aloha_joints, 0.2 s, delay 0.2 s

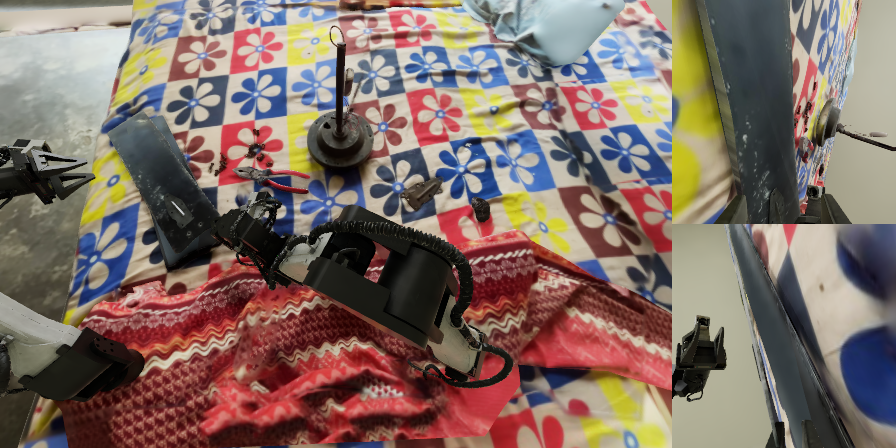R joints 61 128 65 41 3 93, 286 182 40, 50 78 -39, -23 -31 -92, 10. L joints 43 138 106 -75 65 15, 409 481 85, 53 -75 -40, 26 -30 92, 41. Camera 60 -72 577, 37 -3 -93, -4 -100 2
[0.748, 2.404, 1.858, -1.304, 1.137, 0.266, 0.43, 1.058, 2.236, 1.129, 0.707, 0.055, 1.625, 0.11]

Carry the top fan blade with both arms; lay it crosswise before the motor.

[0.748, 2.404, 1.858, -1.304, 1.137, 0.266, 0.43, 0.942, 2.102, 1.107, 0.602, -0.127, 1.641, 0.05]
